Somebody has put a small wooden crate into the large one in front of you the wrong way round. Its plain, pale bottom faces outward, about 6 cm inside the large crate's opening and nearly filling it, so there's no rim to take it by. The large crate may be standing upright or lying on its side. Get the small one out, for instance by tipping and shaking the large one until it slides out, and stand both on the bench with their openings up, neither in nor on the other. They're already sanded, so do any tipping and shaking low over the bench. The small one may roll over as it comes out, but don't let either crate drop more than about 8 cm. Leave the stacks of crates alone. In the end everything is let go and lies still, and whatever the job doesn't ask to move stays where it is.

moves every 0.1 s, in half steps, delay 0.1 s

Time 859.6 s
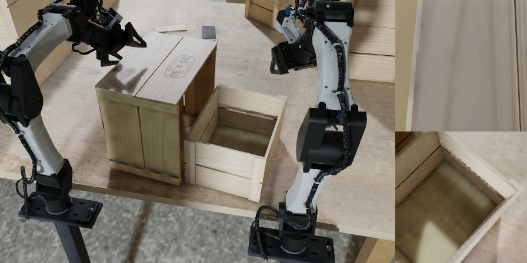C540 R552623461475579556592501539060 L454634500572558538568432474094

L485510476493510495500
L471510485490502500500
L467490488488500502500
L464470490489498504500
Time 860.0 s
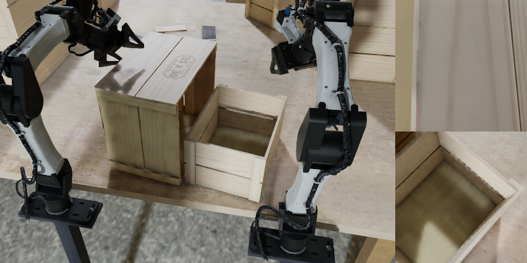C540 R552623461475579556592501539060 L451634500573557537567431472094

L483446487494500509500
L500444478495500515500
L522464465497498529500
L537486461499494541500
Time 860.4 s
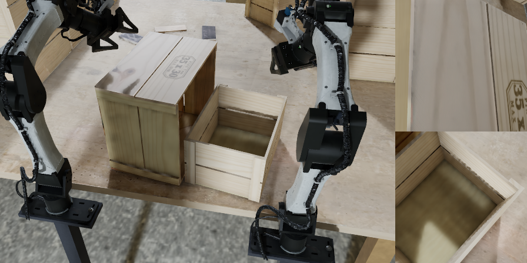C540 R552623461475579556592501539060 L451619501572556542569436467094

L549518458500488545500
L549538467502482544500
L538548475501476540500
L537544481507474539500
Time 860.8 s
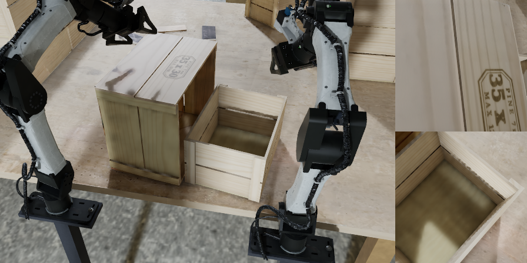C540 R552623461475579556592501539060 L464618494564564543577450459094

L538542487513472536500
L545542490517472536500
L548542497519472535500
L545542502521472535500
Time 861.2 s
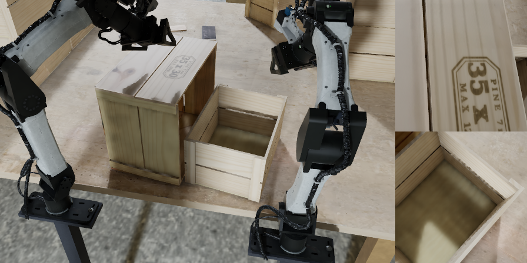C540 R552623461475579556592501539060 L477622486552569550584467457094

L536536508520474531500
L522518510520476523500
L512506512520476519500
L508498511519480517500
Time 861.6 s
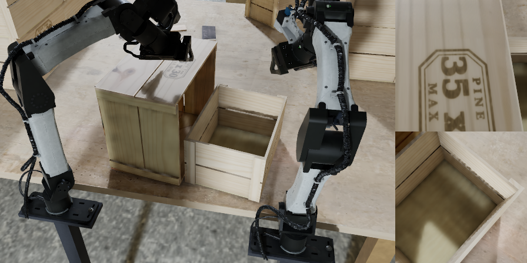C540 R552623461475579556592501539060 L486628484541571557589482458094

L506500509517482515500
L502506510513484516500
L498508509511484516500
L497506507509486515500
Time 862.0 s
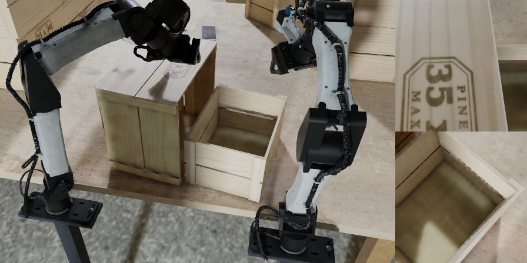C540 R552623461475579556592501539060 L490628483537569562591488459094

L494510503509486517500
L492512501507486517500
L488514502507486517500
L483512505505488515500
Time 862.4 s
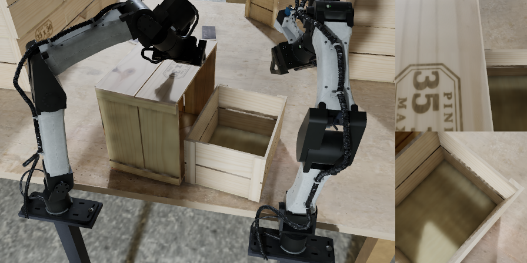C540 R552623461475579556592501539060 L493628483535568565591492459094

L477512506503488514500
L475510507502488512500
L474510505502488512500
L474510505500488512500
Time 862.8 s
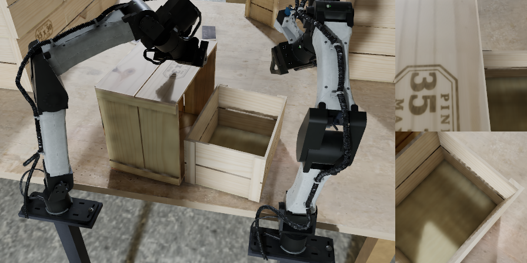C540 R552623461475579556592501539060 L493628483533567566592493461094

L478510504500492512500
L486510501499494508500
L490508500499496506500
L496504499
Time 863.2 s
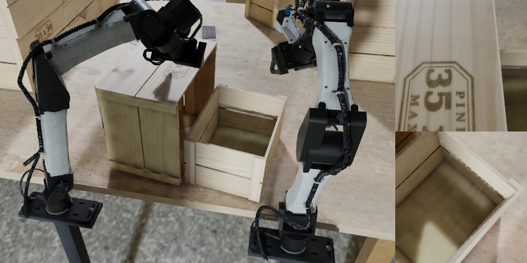C540 R552623461475579556592501539060 L491629484528568568593497464094

hold
hold
hold
L502496500
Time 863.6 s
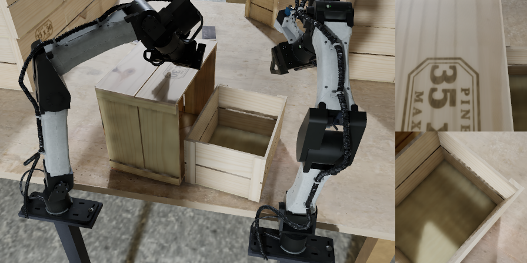C540 R552623461475579556592501539060 L490629484526569568594499465094

hold
hold
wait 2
L511514494508502513500
L521528490515502528500
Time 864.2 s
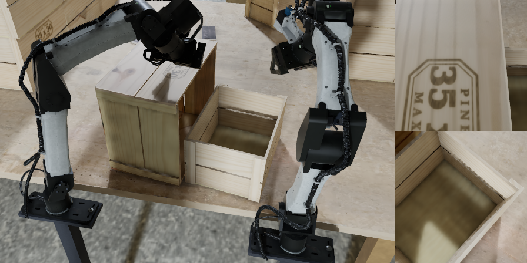C540 R552623461475579556592501539060 L491629483526568568594499465094

L517540493520500541500
L502546502521498549500
L466538516515496548500
L442528525510496543500
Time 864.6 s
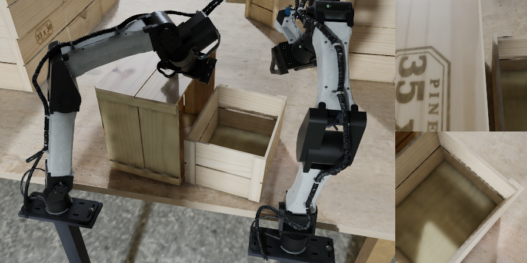C540 R552623461475579556592501539060 L495637481514567573591519464094

L432512527508494533500
L429506525509492529500
L424486526511490526500
L419470523513490524500
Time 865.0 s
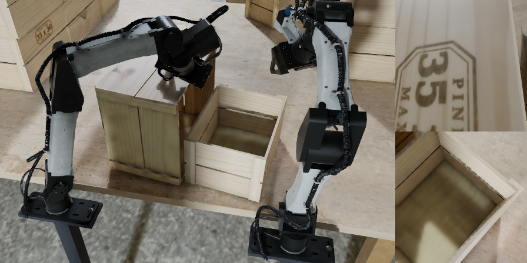C540 R552623461475579556592501539060 L490639485504565576589532468094

L420456521510492523482
L422446518510496523482
L404434522511496526472
L387424527512496532481
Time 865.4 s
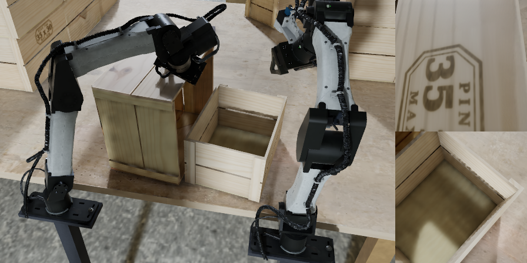C540 R552623461475579556592501539060 L487636486503564577587536467068

L366422533511494537478
L352428536509494539486
L369442530509494537493
L371454528505496538490
